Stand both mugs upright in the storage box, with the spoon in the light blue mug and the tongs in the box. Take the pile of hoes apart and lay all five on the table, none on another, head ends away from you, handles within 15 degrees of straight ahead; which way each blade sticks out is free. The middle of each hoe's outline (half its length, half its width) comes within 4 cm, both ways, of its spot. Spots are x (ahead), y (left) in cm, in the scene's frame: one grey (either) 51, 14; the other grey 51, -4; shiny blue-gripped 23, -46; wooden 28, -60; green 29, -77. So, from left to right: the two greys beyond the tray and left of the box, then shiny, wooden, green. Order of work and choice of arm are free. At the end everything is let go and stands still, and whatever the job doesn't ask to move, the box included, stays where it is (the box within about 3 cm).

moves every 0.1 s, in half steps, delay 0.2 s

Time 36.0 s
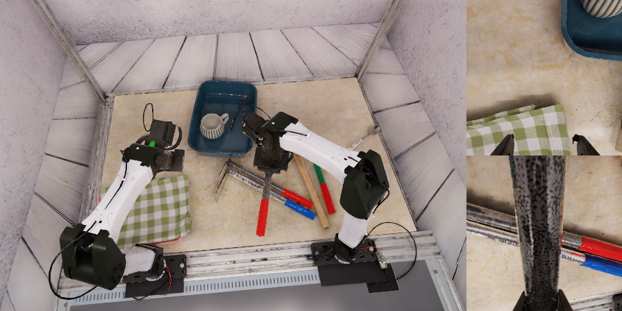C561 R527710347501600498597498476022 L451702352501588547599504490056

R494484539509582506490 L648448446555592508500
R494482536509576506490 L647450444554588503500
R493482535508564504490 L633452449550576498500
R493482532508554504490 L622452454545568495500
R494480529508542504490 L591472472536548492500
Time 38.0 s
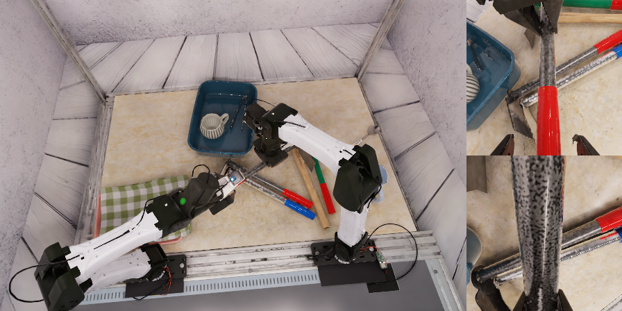C561 R526710355499600501557501418022 L495699331551563559554530421056

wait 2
L514508510500500497500
L526514523503498493500
L533532533
L534548537499498498500
L529552533
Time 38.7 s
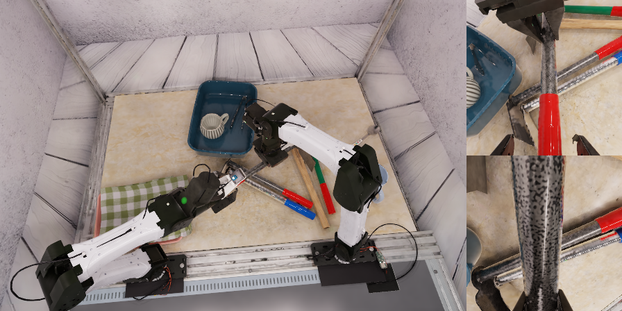C561 R526710355499600501557501418022 L497699333552560560554530422056

L526548533498498501500
L518540529498498501500
L512538523497498502500
L504526516
L501516512
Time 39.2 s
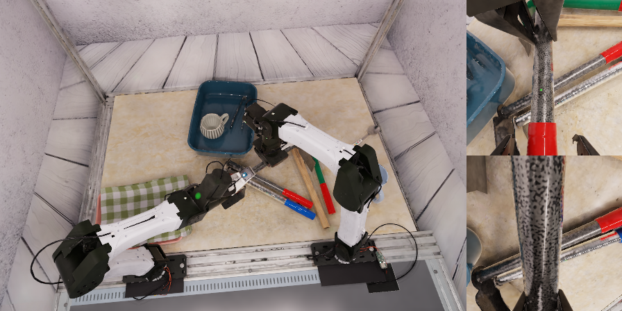C561 R526710355499600501557501418022 L503708338551562559554530421056

L499510506
L498512504
L498514504
L497514502
L497514502
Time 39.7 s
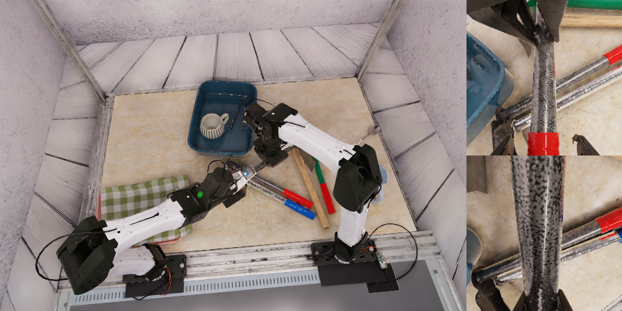C561 R526710355499600501557501418022 L504709339552562559555530422056

L496510501
L497506500
L497504500
L499504498
L499504498
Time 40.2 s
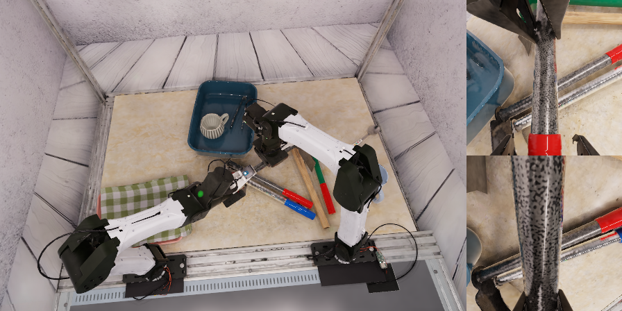C561 R526710355499600501557501418022 L504710340551562559555530422056

L499504498
L499504498
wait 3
L500500500500500500460
L499500498500500500460
L499500498500500500464
L499500498500500500476
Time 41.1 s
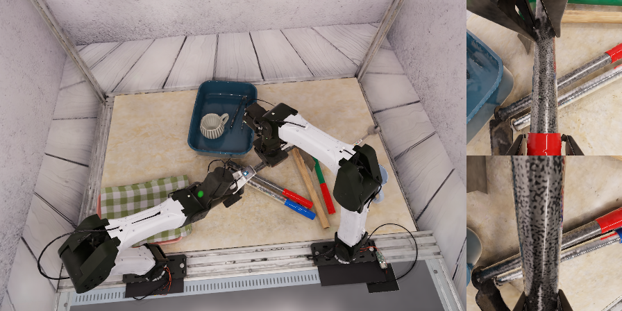C561 R526710355499600501557501418022 L504710340551563559555529422031

L499500498500500500476
L499500498500500500476
R497498500501500502534
R499498498501500502534
R500500500500500500528
R502508499 L513476511505500494490
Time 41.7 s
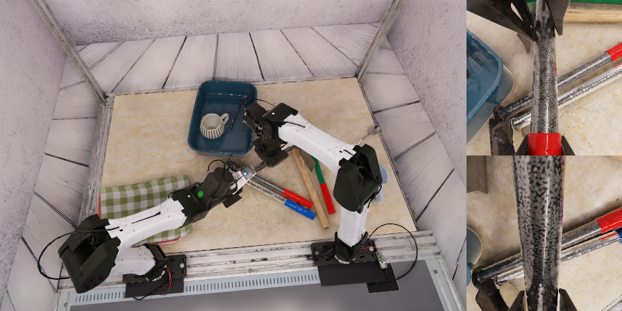C561 R526709355499600501557502418040 L503712339550565558554529421025

R502516499 L523456518512500486490
R503516498 L524454520511500485490
R503516498 L523456518512500486490
R503516498 L520460518511500487490
R503516498 L515468514507500490490
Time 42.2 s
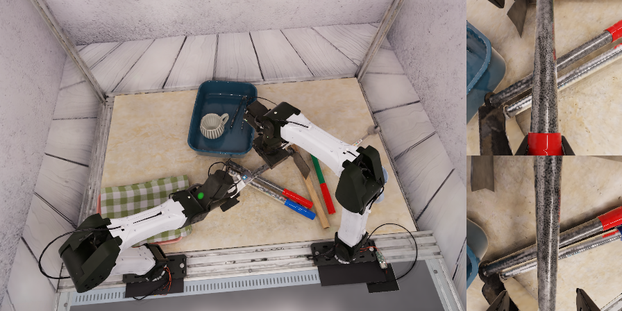C561 R526707356497600503557504418055 L501716337547569556553529420025

R512482489494498492500 L509480509505500494490
R522444482492498489500 L502492503
R537416503506488491500 L499498498
R551408527520480493500
R604432536527474483500 L492484496497498502490
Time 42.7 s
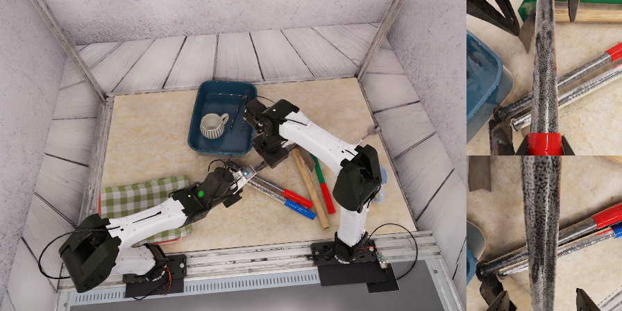C561 R526704356499600501558502418055 L504711340551563559554530421025

R646438543533470477500 L488466494493498505490
R675440545535470470500 L472456505493492500490
R680444548536468464500 L457458519494484495490
R671452552534470461500 L415484539490470493490
R663458553529472457500 L384508551484458494490
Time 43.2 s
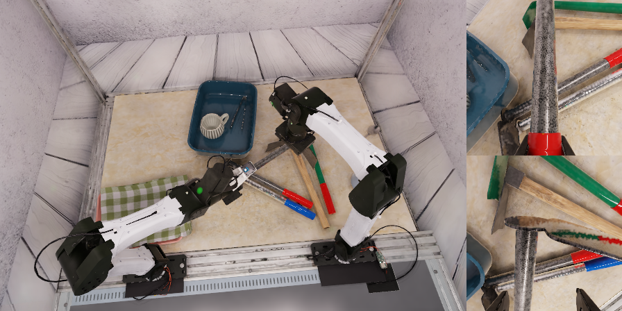C561 R548693363506599514567506426055 L503704341551562559555529422025

R687480565531490443500 L342512571483442493490
R719500569530508429500 L306510587484424492490
R726538547521520419500 L283508596485412489490
R609550515511504453500 L319506581490424485490
R528544502509492479500 L355522565484442484490
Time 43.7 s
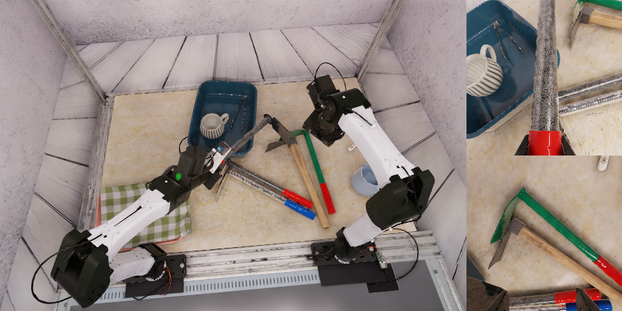C561 R571692371513595527575508434055 L481701355539561568576521438026

R514534502512496489500 L365524565484446482490
R507506510515498494500 L364516575488446479490
R504490512515498497500 L362508579494444477490
R502478516516498498500 L375508580499450478490
R503478510513500498500 L385512580505454479490
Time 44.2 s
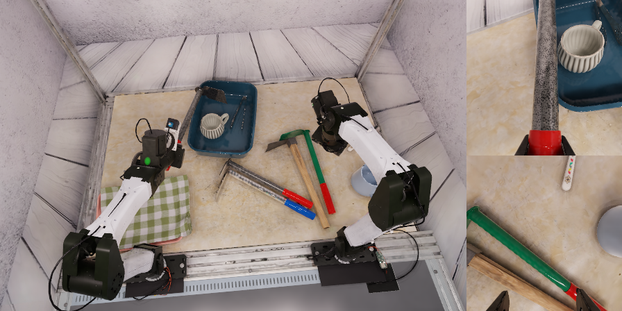C561 R580704369526594523576495435055 L450702369513563577596512474026

R503478508513500498500 L413530567508466484490
R503478508512500496500 L433546558512474486490
R502482506510500497500 L462574540510484490490
R501492502 L481598526508492494490
L494628502498496494490
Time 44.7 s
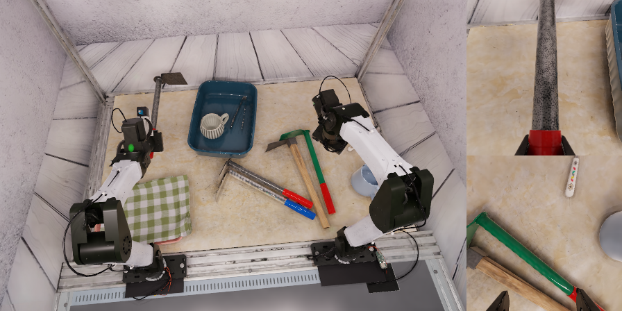C561 R580702370526593527576498435055 L427705384495561579600504504026

L499642488494498495490
L500616486494498495490
L499584488497498495490
L499552496
L499538498505498497490
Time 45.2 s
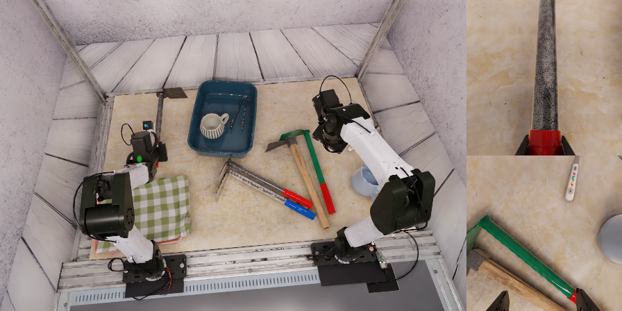C561 R580701370527591530576499435055 L424729385493564577600502507026

L500550490499498496490
L502566479492498496490
L501562474489498495490
L501550474491498494490
L501534477492498496490
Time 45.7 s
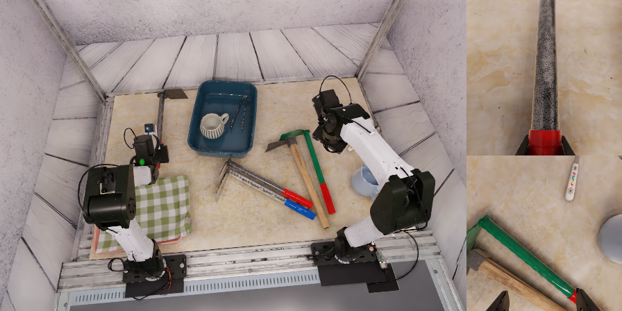C561 R580701370527591530576499435055 L424732387493561579600502507026

L500528480494498495490
L500530480494498495490
L500530480492498496490
L500530480492498496490
L501524484493498497490
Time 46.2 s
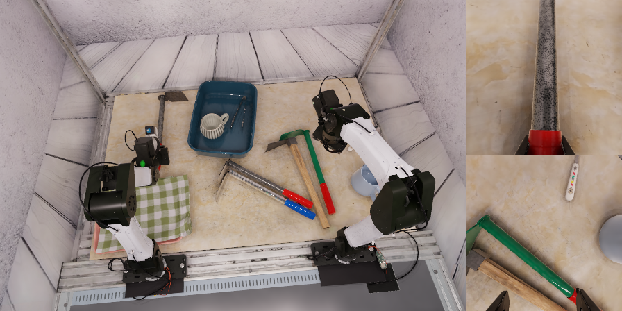C561 R580701370527591530576499435055 L424735386493562578600502507026

L500514490
L501514492
L500512493
L500512493
L500512493
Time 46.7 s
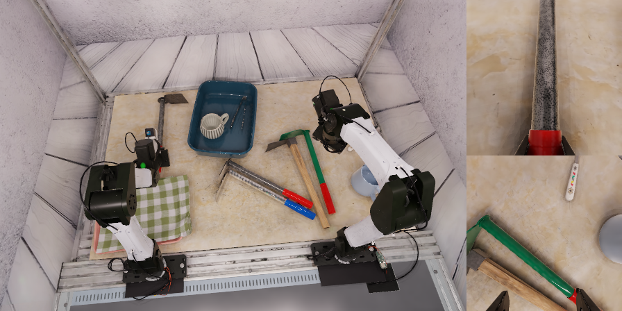C561 R580701370527591530576499435055 L424737385494562578600500508026

L500510493
L500510493
L500510493
L500510493
L501510492
L501510492
L501510492
L501510492
L501510492
L503510493
L503510493
L503510493
L500510493496500501519
L500508493496500501519
L499506496497500500517
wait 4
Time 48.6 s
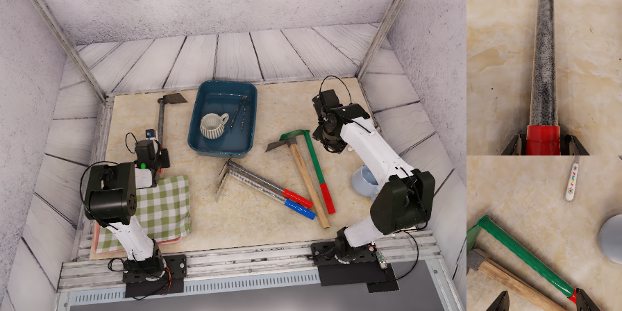C561 R580701370527591530576499435055 L425738384494564577600500508043

hold
L503484473490500497500
L506470444479500495500
L522436425478490484500
L537404424483482473500
L578412430481472460500
L616438432473468448500
L641460436465464444500
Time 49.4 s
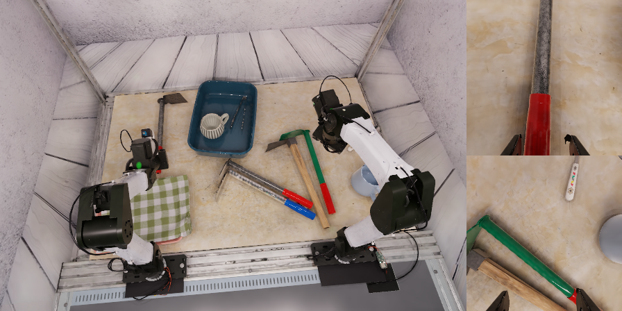C561 R580701370527591530576499435055 L428727375496569572599493512043

L642464437460456445500
L639460437458450451500
L636454439460446458500
L633458439458444466500
L631470436455442471500
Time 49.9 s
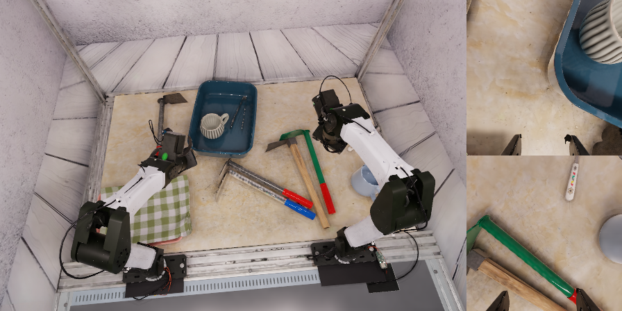C561 R580701370527591530576499435055 L460717365511581557590467529043

L627474434454440481500
L623472434455440488500
L621468435460438496500
L615468434462438502500
L613468434467442509500
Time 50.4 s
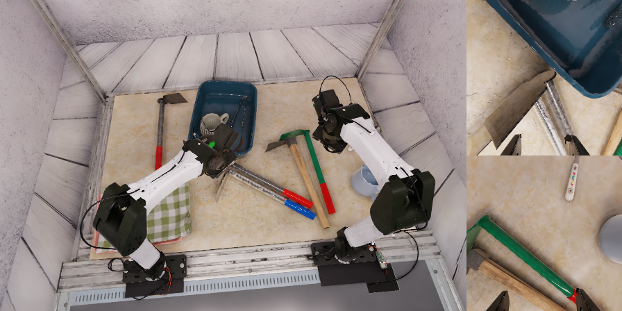C561 R580701370527591530576499435055 L494710355515591538573464558043

L609468439472446513500
L600484458483456510500
L588502471490466507500
L539540479491476511500
L505564487492484516500
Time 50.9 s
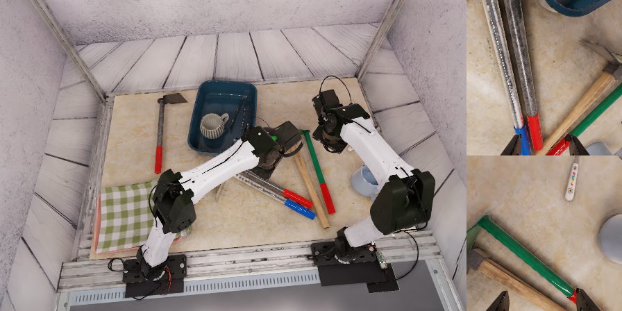C561 R580701370527592530576499435055 L527704348511595528555471578043

L476568487491490519500
L474562491493492517500
L480540497498494511500
L487520499500496507500
L491506501502496506500
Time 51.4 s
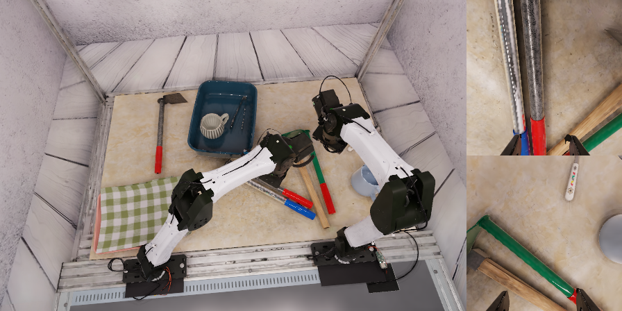C561 R580701370527592530576499435055 L531715345503597522552480583043

L491500501503496505500
L490498503502496506500
L490500503502498506500
L488500501
L492500499
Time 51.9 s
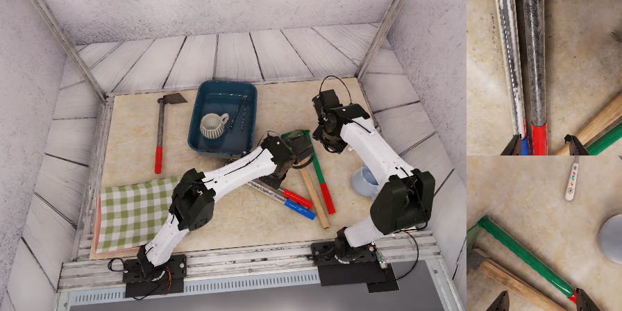C561 R580701370527592530576499435055 L531716345502597522551480584043

L493500497
L494500499
hold
hold
hold
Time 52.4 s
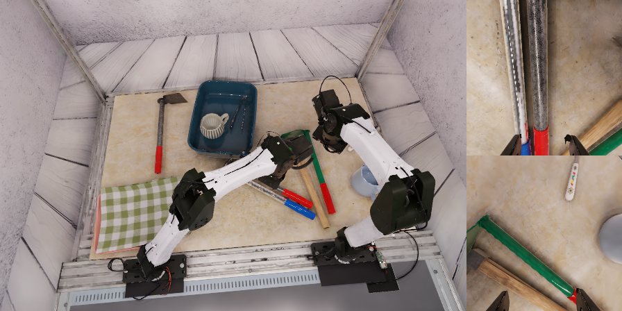C561 R580701370527592530576499435055 L529717345499597523551481584043

hold
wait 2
L501516512502498496500
L499532523505496494500
L495552523504496495500
L490560524502496496500
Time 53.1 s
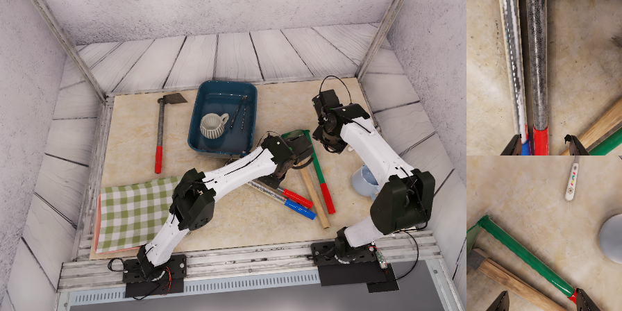C561 R580701370527592530576499435055 L529717345500597523551480584043

L494548522502498496500
L497542517
L500528510
L502518506
L502508506
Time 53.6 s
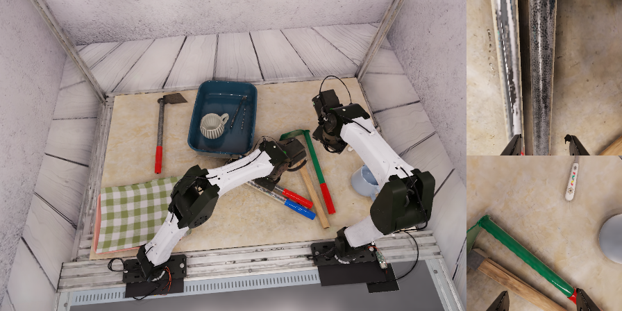C561 R580701370527592530576499435055 L527727348498597522548481585043

L501504504
L498506504
L498506504
L497504502
hold
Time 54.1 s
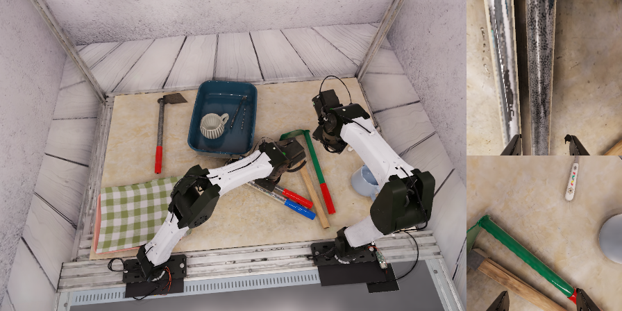C561 R580701370527592530576499435055 L527729348499597523548480585043

hold
L502494499
L502494499
L502494499
L502494499
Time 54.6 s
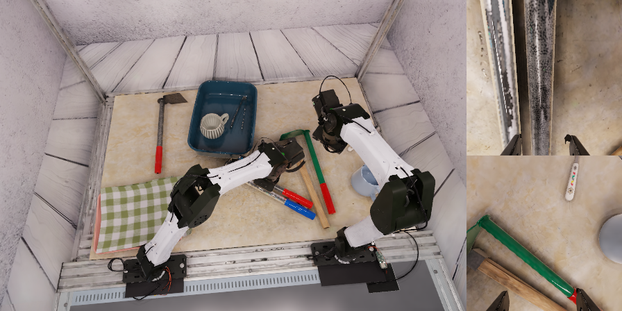C561 R580701370527592530576499435055 L527730348500597523549480585043

L502494499
L502494499
L502494499
L502494499
L502494499
L502494499
L502496499
L502496499
L500494500
L500496500
L500496500
L500496500
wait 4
L501500502500498503500
L502498506
L502498506
L501508504
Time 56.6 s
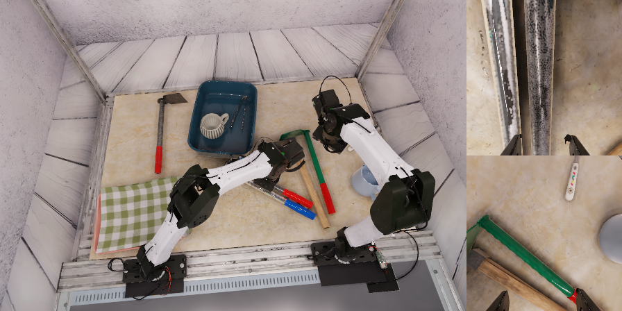C561 R580701370527592530576499435055 L527729349500597523549480585043

L497522502
L497528502
L496530505
L496536505
L497540507
L497542507
L495548506
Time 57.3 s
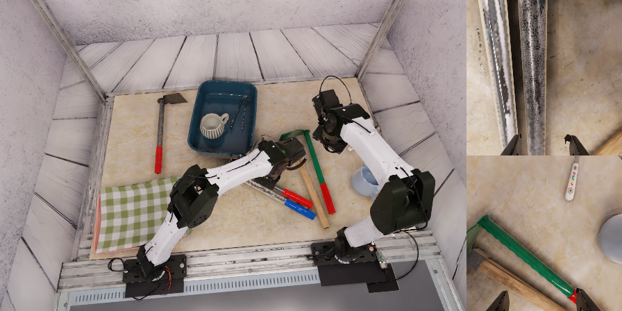C561 R580701370527592530576499435055 L528727349501597524549479585044

L495554506496500505500
L493552505497500507500
L496554505496500505500
L496556505497500507500
L496556505497500507500
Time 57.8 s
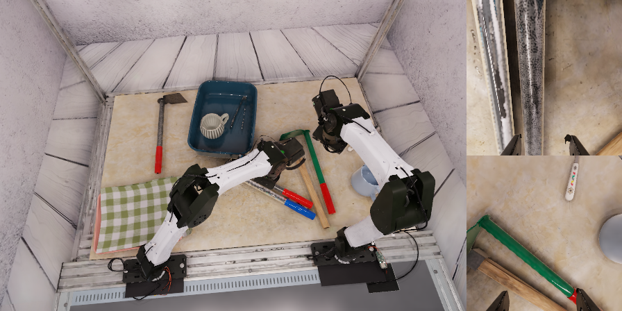C561 R580701370527592530576499435055 L528728350502597524548478585044

L495560506496500508500
L493562505496500508500
L493560505496500508500
L492552503496502508500
L494548502497502507500
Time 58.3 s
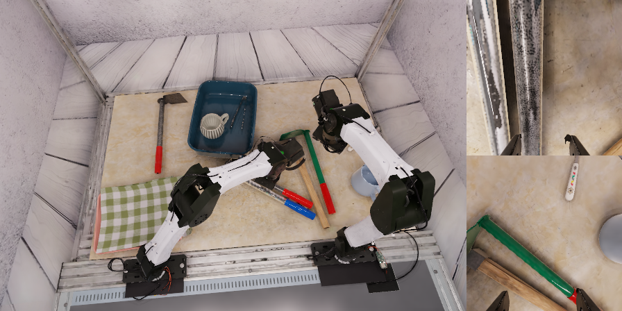C561 R580701370527592530576499435055 L528730351502597525548478585044

L494546502497502507500
L493544500496500508500
L494542502497500507500
L494536502496500505500
L496522501
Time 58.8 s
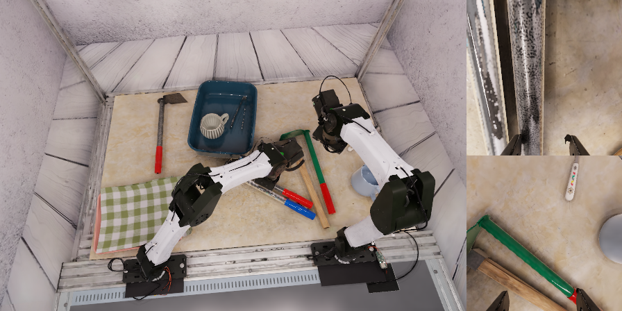C561 R580701370527592530576499435055 L528733351501597524548478585044

L498508501
hold
hold
hold
hold
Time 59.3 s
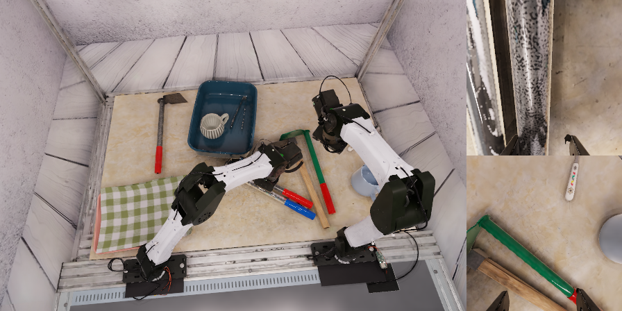C561 R580701370527592530576499435055 L527737351499597523548480585044

L499500498500500500460
L499500498500500500460
L501498502502500499479
L505496504502500499479
L505496504502500499479
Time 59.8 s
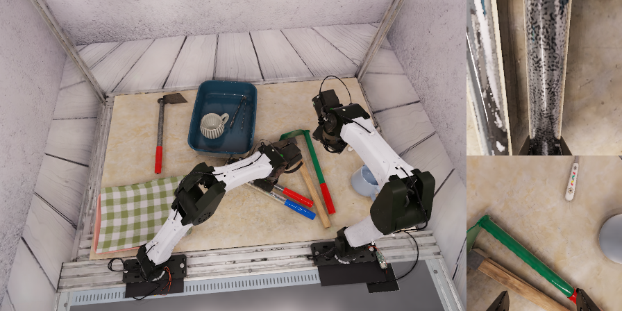C561 R580701370527592530576499435055 L527737350498598522549482585022

L503496505
L505496504
L505496504
L503496505
L505496504
L503496505
L505496504
L502496503
L502496503
L502496503
L502496503
L502496503
L502496503
L502496503
L501498502
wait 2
L482468486498500504490
L462438468494500509490
L456390460496502508490
L449344453496506505490
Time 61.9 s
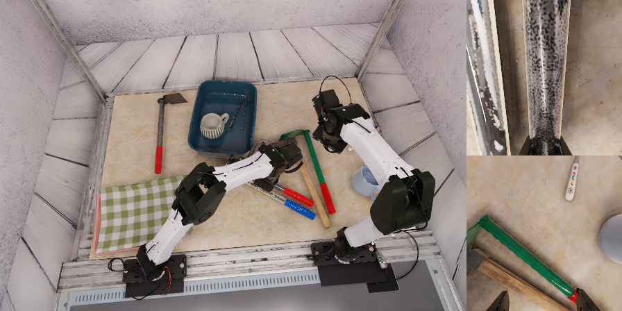C561 R580701370527592530576499435055 L527737350498598522549482585022

L445324468502514499490
L440328484503522493490
L410370505499532496490
L385412526496540501490
L355454542491546504490
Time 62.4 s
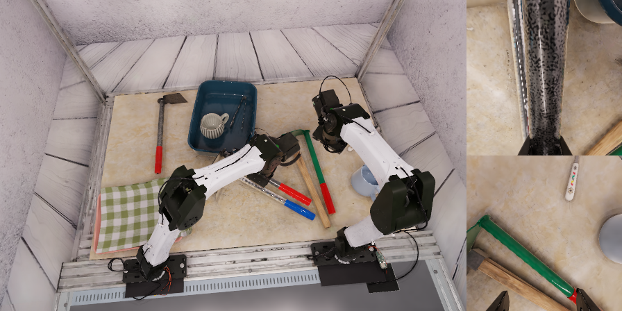C561 R580701370527592530576499435055 L520715348499597523554481582022

L343480546487550507490
L347490544490556503490
L358488545493558497490
L365484548498562494490
L370480552501562492490
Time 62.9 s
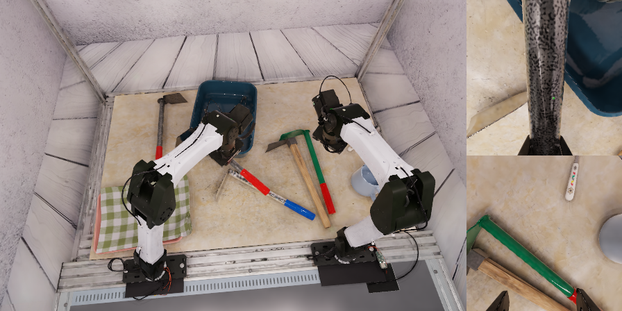C561 R580701370527592530576499435055 L489710361499599517570489571022

L370482552506562491490
L372484552506562491490
L374486551509562491490
L378488556509562491490
L381494563511560492490
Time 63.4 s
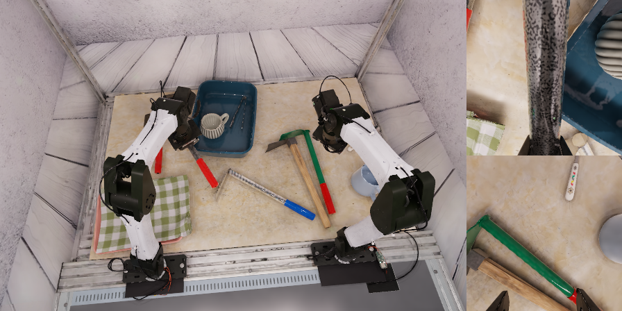C561 R580701370527592530576499435055 L456711375504599516586489550022

L382500565511560495490
L383502559511558495490
L383498559512556496490
L398506551511546495490
L414514545508538494490
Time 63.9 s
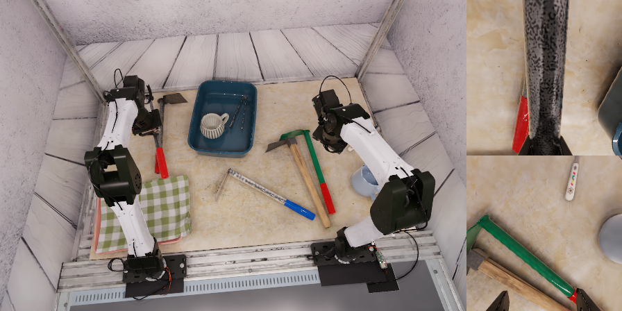C561 R580701370527592530576499435055 L427712388508598520595487528022

L450538526499528491490
L477558516489522488490
L505578504482516486490
L521586502480512482490
L526570499486508483490
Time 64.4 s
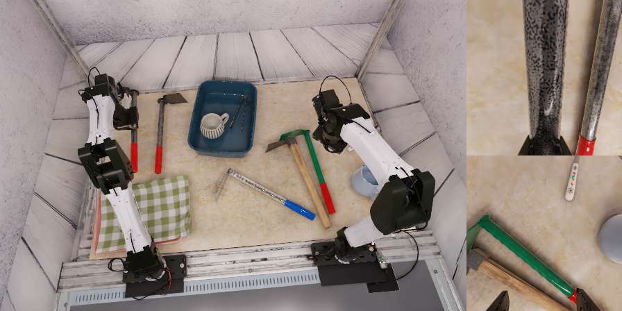C561 R580701370527592530576499435055 L403721400509597521599489511022

L524548500492504486490
L526526496498504487490
L526516496499502488490
L527512493499502488490
L525500494499502488490
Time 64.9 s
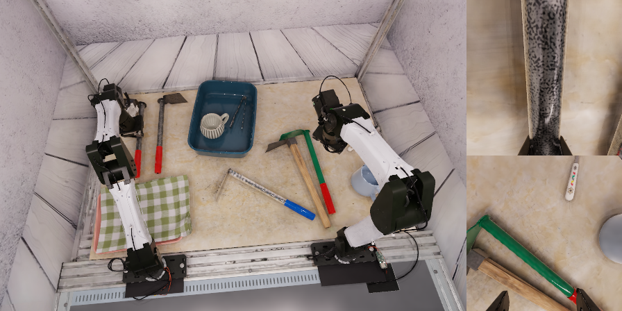C561 R580701370527592530576499435055 L403736400512599511599487509022

L526498489497502490490
L525496487497502490490
L525496487497502490490
L525496487496502488490
L523496488497502490490
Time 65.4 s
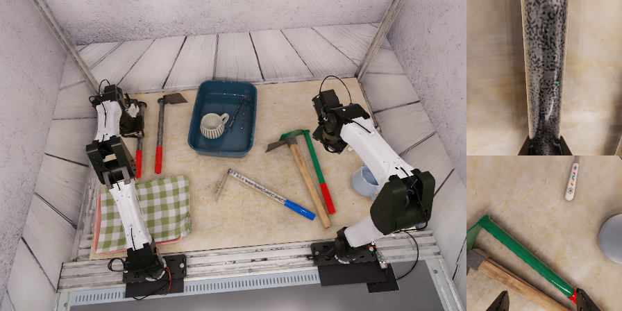C561 R580701370527592530576499435055 L403737401512598513599486509022

L522496489496502491490
L516496488497502492490
L511496492
L509498491
L505498494
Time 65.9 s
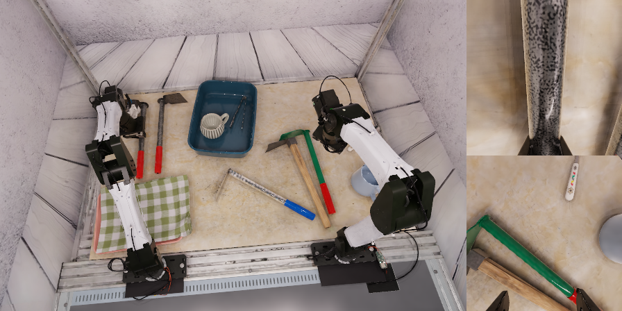C561 R580701370527592530576499435055 L405737400517598513598482509022

L504496495
L504496495
L504496495
L504498495
L504498495
L502498496
hold
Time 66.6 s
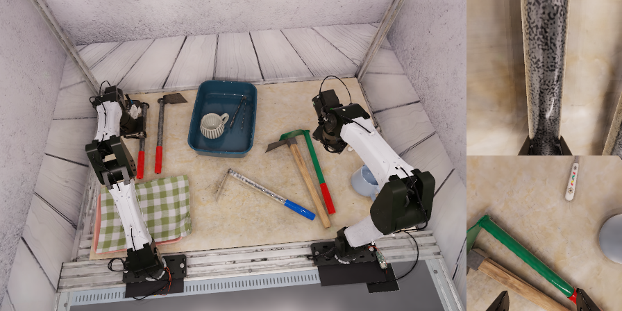C561 R580701370527592530576499435055 L406737400517598512598482508022

hold
hold
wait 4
R521504492501522504481 L497498500498498501523
R542508482504546509481 L497498500500498503523
R573512472505570514490 L497498502501498502519
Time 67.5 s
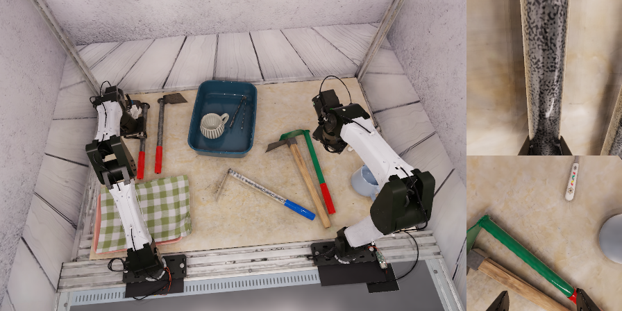C561 R580701370527592530576499435051 L406737399518598511598481508023

R596516463506588515500 L493498517508500504500
R604516460508592514500 L486468518512500506500
R600516458508592514500 L479440515515500507500
R588516461508582511500 L474406511528500512500
R580514465507576510500 L470382507540500518500
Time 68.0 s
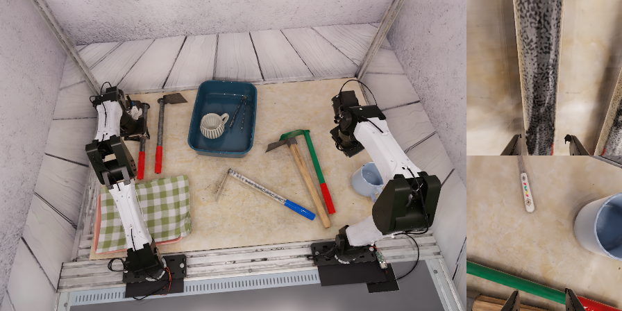C561 R596703366532593520541505409037 L407735397519598508598481508044

R564514469505564507500 L490388455537502520500
R556514472503554508500 L503406419534502523500
R543514477501542504500 L510430394529502523500
R536516482498534504500 L515442393529502523500
R521514485497522502500 L508450415529502523500
